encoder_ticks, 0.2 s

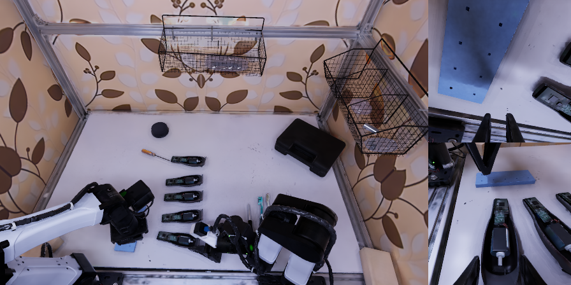R joints 56 99 7 65 -20 -10, 126 -6 33, 17 89 -41, 98 -19 0, 41. L joints -44 71 41 -60 3 -63, 126 173 59, -3 -5 -100, 33 -94 4, 13. Camera -146 -72 862, 64 1 -77, 1 -100 0
2688,3172,2128,2786,1822,1929,41,1552,2852,2519,1366,2083,1329,13

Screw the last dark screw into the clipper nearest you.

2688,3174,2127,2784,1821,1930,36,1657,2767,2474,1312,2063,994,13
